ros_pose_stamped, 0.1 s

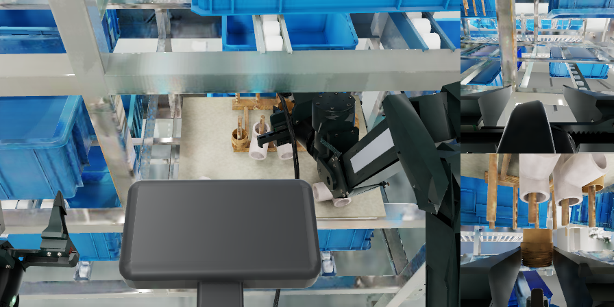R 508 -121 102, 85 31 -43, -34 94 -1, 34. L 243 246 257, 100 -7 -7, 7 100 -2, 84. Camera -47 -7 799, 55 -1 -83, -2 -100 0
right_pose: {position: {x: 0.5081, y: -0.1212, z: 0.1017}, orientation: {x: -0.150, y: 0.833, z: 0.090, w: 0.526}}
right_gripper: {position: 0.0344}
left_pose: {position: {x: 0.2431, y: 0.2458, z: 0.2575}, orientation: {x: 0.020, y: 0.730, z: -0.030, w: 0.682}}
left_gripper: {position: 0.0838}

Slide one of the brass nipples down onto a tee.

right_pose: {position: {x: 0.5126, y: -0.1240, z: 0.1051}, orientation: {x: -0.109, y: 0.832, z: 0.071, w: 0.539}}
right_gripper: {position: 0.0210}
left_pose: {position: {x: 0.2431, y: 0.2459, z: 0.2573}, orientation: {x: 0.020, y: 0.730, z: -0.030, w: 0.682}}
